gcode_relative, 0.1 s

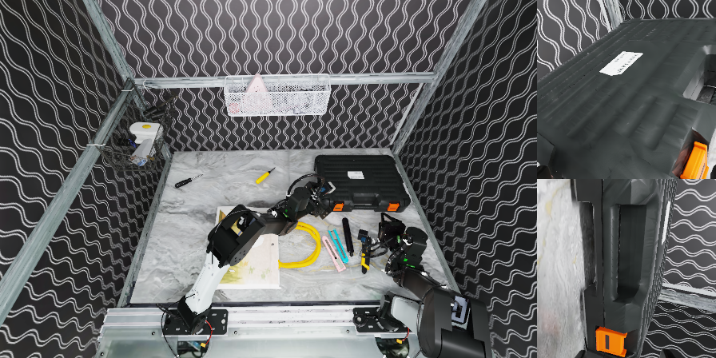R 307 -354 92, 94 -1 -34, 34 3 94, 43. L 413 -162 111, 58 -79 -22, -82 -54 -21, 92. Camera -121 56 902, 61 1 -79, -1 -100 -2

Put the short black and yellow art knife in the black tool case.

T1 G91 G1 X0.0 Y0.0 Z0.0 A0.0 B0.0 C0.0 S43.8
T2 G91 G1 X-7.1 Y8.2 Z2.5 A0.2 B0.4 C0.0 S92.4
